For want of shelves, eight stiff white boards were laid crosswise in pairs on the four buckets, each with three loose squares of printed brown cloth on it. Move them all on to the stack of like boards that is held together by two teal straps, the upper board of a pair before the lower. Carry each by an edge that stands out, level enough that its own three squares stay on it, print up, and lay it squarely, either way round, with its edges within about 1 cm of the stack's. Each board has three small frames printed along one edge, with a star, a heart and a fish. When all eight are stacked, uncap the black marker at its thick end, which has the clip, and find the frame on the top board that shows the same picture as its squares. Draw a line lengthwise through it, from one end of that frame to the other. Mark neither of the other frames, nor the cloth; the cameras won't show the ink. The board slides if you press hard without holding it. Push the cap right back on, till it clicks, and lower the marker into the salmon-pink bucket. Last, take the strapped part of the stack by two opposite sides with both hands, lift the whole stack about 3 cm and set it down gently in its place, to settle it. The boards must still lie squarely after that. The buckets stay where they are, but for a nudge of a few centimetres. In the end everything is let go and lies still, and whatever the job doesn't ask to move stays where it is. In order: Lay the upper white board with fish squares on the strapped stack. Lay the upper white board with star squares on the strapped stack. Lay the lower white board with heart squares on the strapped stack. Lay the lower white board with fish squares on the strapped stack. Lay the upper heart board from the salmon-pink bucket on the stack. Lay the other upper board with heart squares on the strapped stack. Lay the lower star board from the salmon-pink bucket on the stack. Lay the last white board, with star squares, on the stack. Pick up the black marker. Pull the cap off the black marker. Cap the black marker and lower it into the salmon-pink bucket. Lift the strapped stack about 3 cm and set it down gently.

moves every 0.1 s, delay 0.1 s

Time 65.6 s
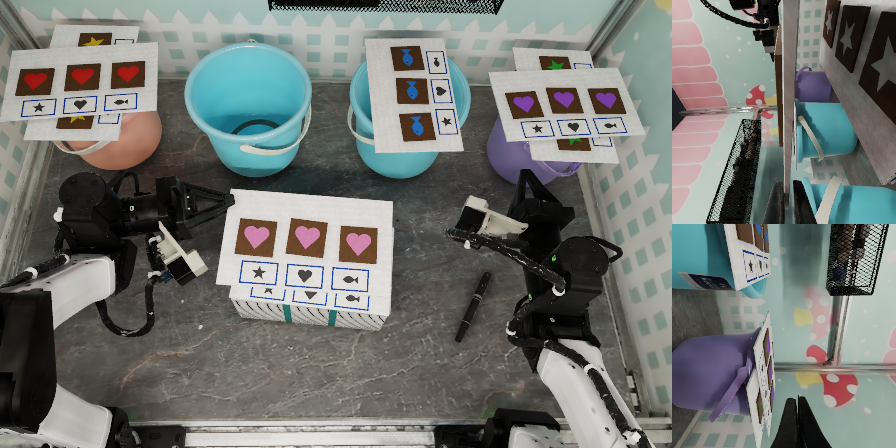C565 R582658347498501600500400501000 L470667335598499520500600506002

L500507498494500500498
L500505499495500500498
L500503499497500500498
hold
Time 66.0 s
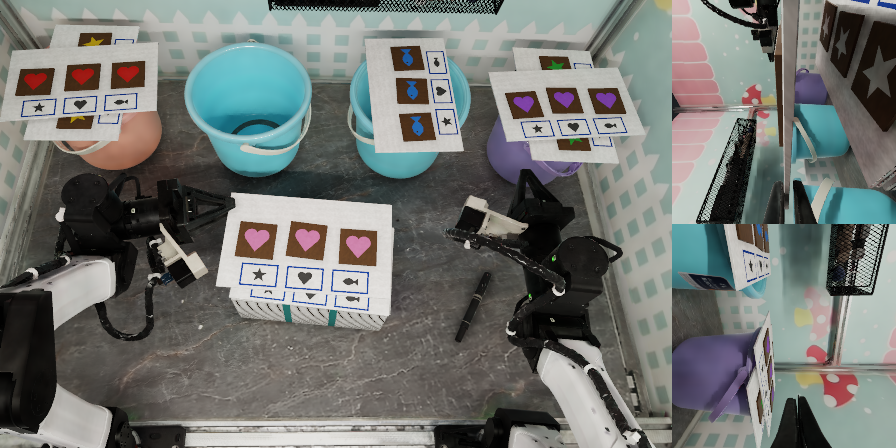C565 R582658347498501600500400501000 L470669334598500520500600502002

hold
hold
hold
L500511501
L500521501
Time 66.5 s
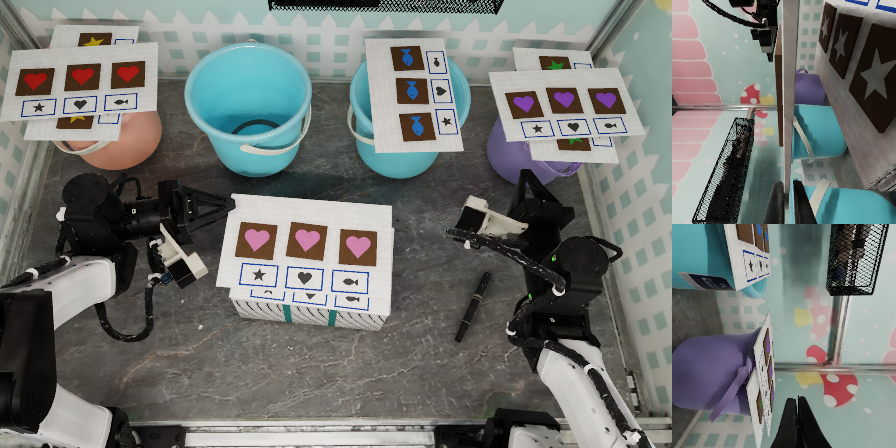C565 R582658347498501600500400501000 L470670334598500520500600500002

L500522502
L500521502
L500514502504499500498
L500513502504499500498
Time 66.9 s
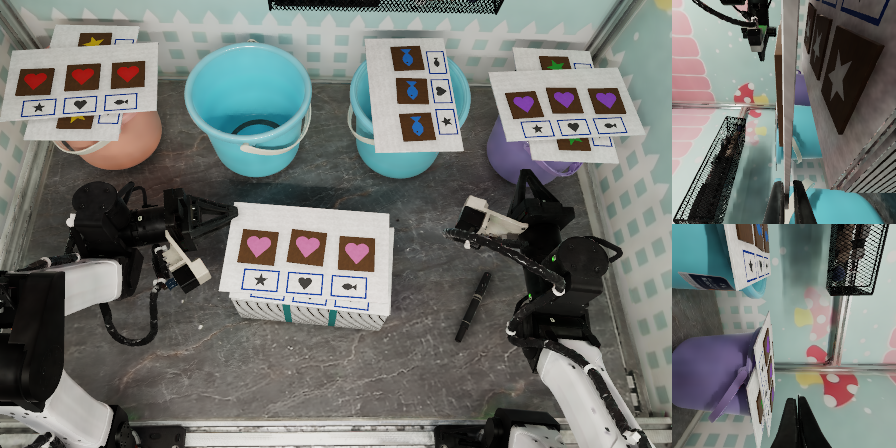C565 R582658347498501600500400501000 L470677334598501520500600497002

L500512502504499500498
L500510502504499500498
L500508502504499500498
L500505502503499500498
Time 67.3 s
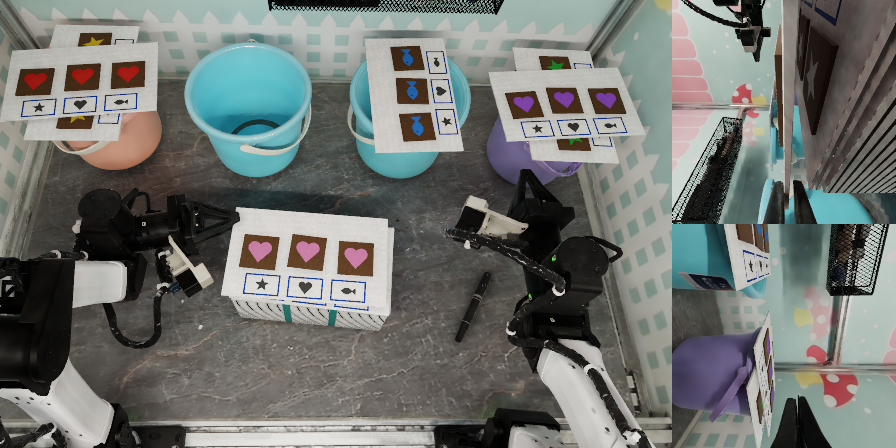C565 R582658347498501600500400501000 L470682334598501520500600498002

L500505503503499500498
L500506502
L500509502
L500507502
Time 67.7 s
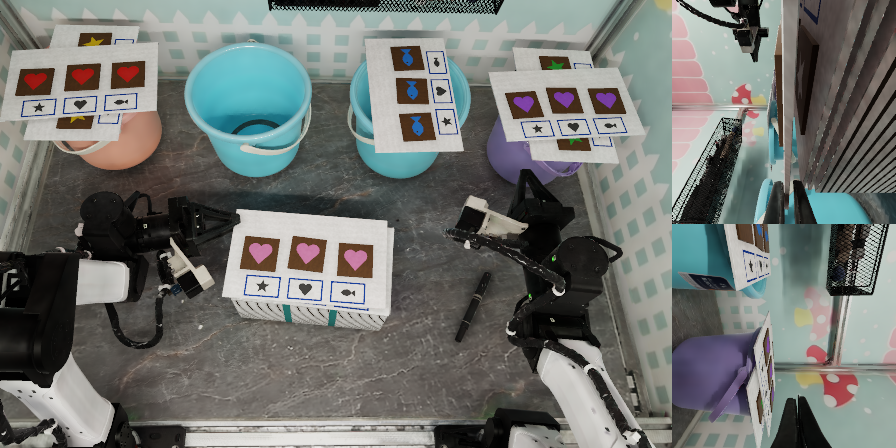C565 R582658347498501600500400501000 L470683334598500520500600499002

L500503502
L500501502
L500500502
L500501502
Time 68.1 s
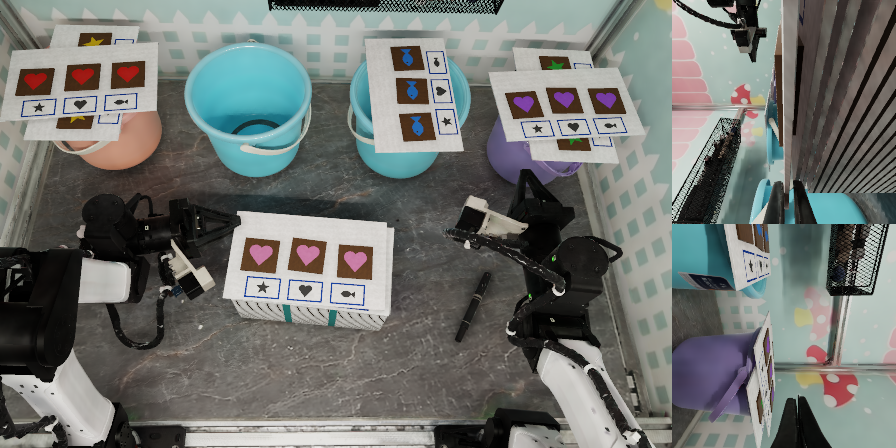C565 R582658347498501600500400501000 L470684334598500520500600499002

L500501502
L500501502
hold
hold
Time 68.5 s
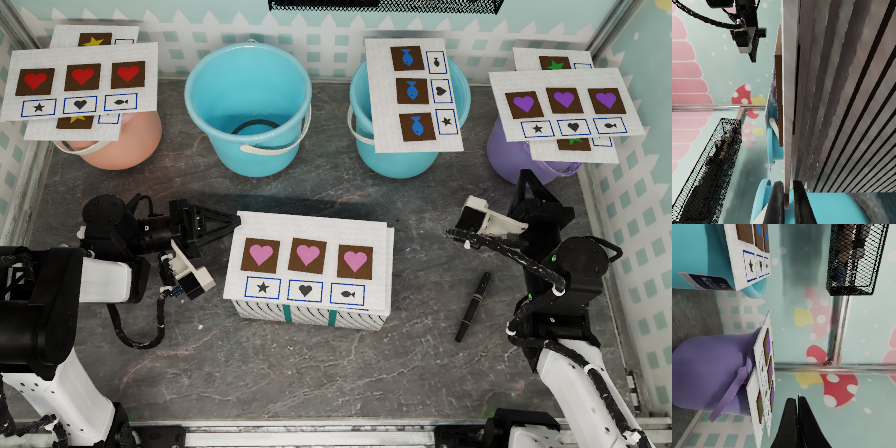C565 R582658347498501600500400501000 L470685334598500520500600500002

hold
L500500501500500500518
L500500500500500500518
L500500500500500500514
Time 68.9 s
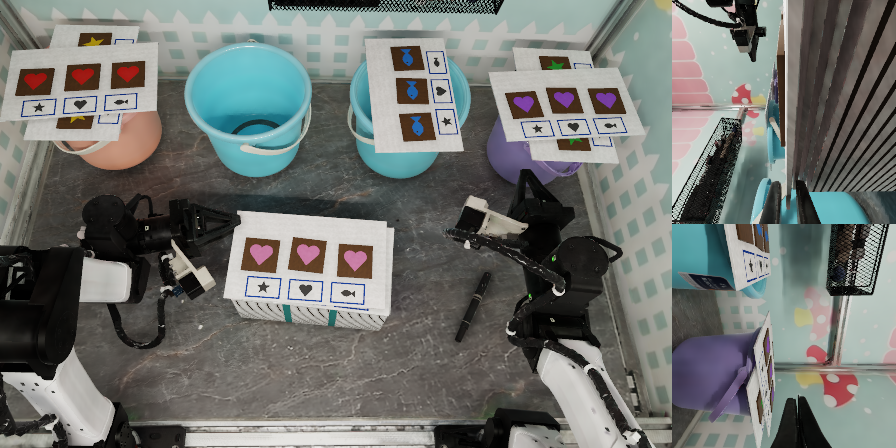C565 R582658347498501600500400501000 L470685335598500520500600501012

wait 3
L493500502500499500500
L486500504500498500500
L487500504
L487500503500498500500
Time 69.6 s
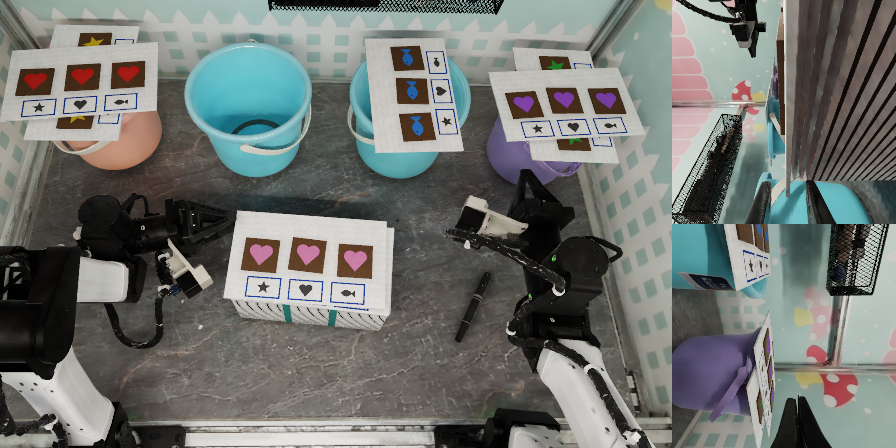C565 R582658347498501600500400501000 L469685335598500522500600501019

L489500500
L488499500500500500500
L492500499
L497500498477501494500
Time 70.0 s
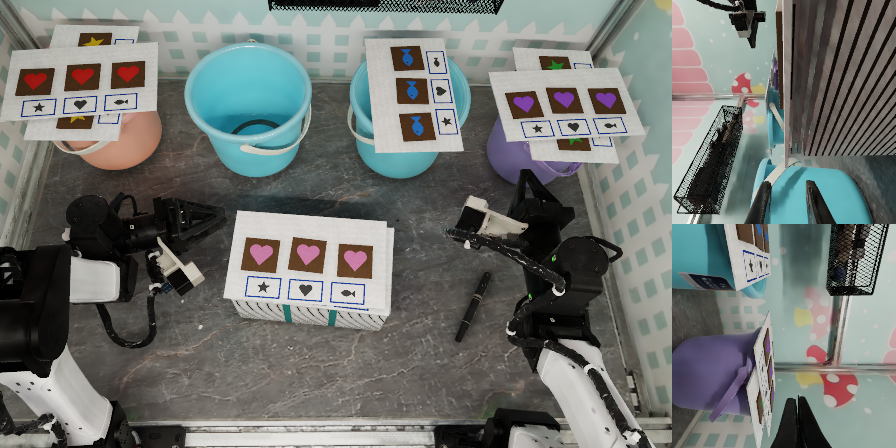C565 R582658347498501600500400501000 L463685337596500526500600501019

L500499497454502488500
L501499497435502483500
L501500497425502480500
L501500497420502479500
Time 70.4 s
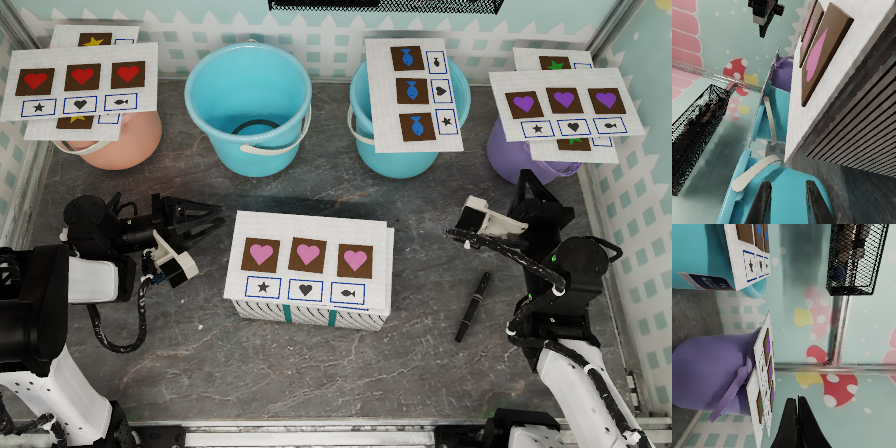C565 R582658347498501600500400501000 L463685337596500526510592463019

L501500497417502479500
L503500496436503484500
L506499495456504489500
L509498494473505493500
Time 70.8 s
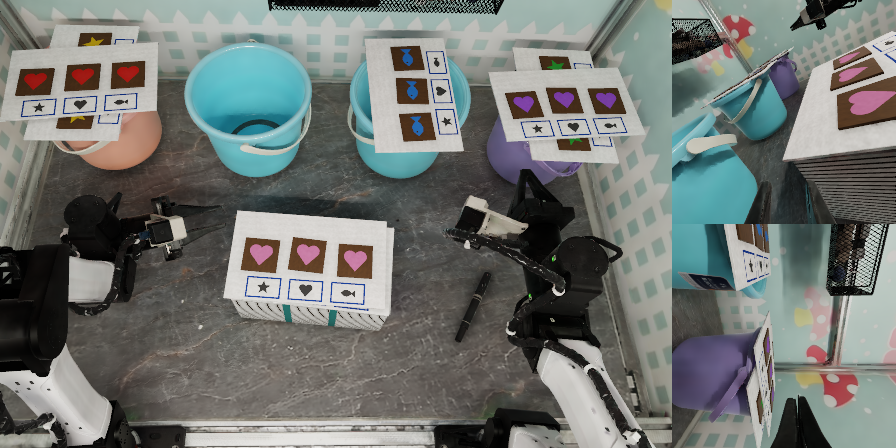C565 R582658347498501600500400501000 L463685337596500526523545414019

L510498493482505496500
L511498492488505497500
L509498494492505498500
L506497495495504499500
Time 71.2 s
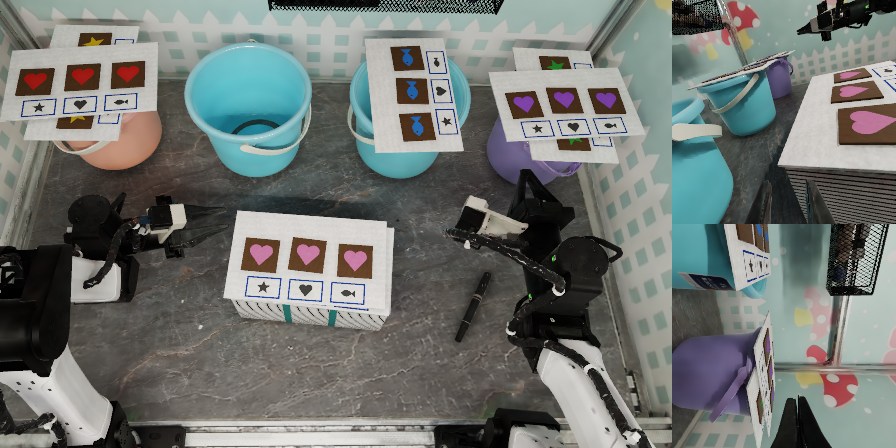C565 R582658347498501600500400501000 L465686337597500524524526406019

L504497496498503499500
L504497496499503500500
L504497496
L504497496
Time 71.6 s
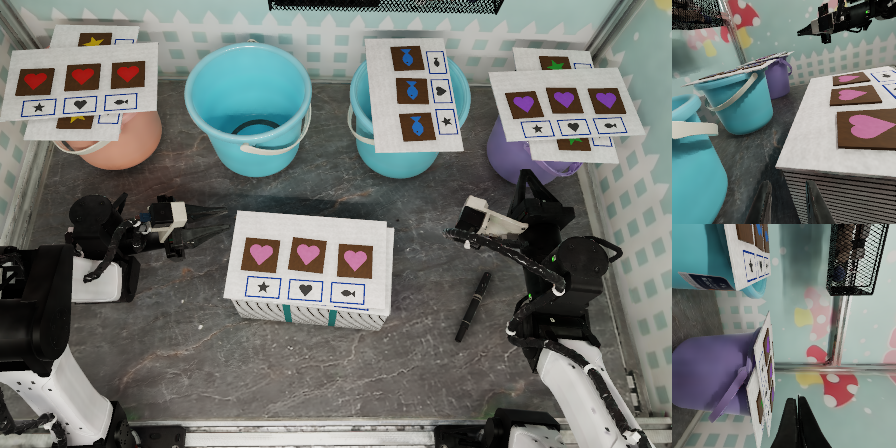C565 R582658347498501600500400501000 L465686336597500524523523405019

L503496497
L502495498
L501495499
L500495500
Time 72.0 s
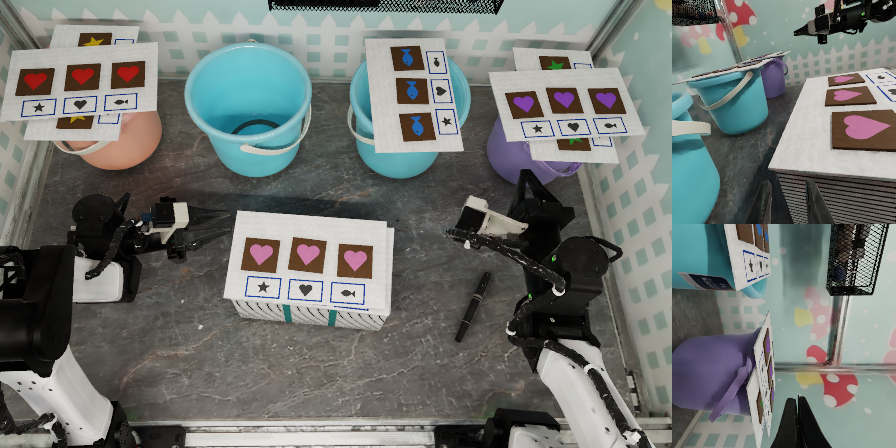C565 R582658347498501600500400501000 L466686335598501522521521404019

L500495500
L500497501
hold
hold
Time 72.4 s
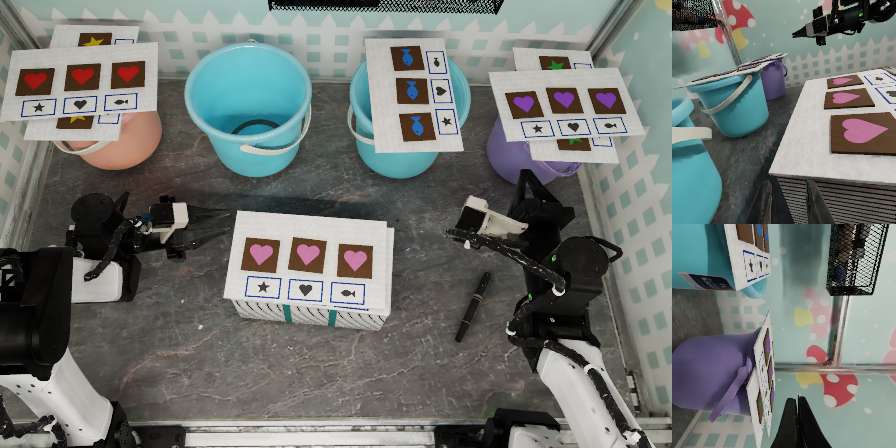C565 R582658347498501600500400501000 L466685335598501521521523405019

hold
hold
L500500500500500499481
L500500500500500499481
L500501500500500500493
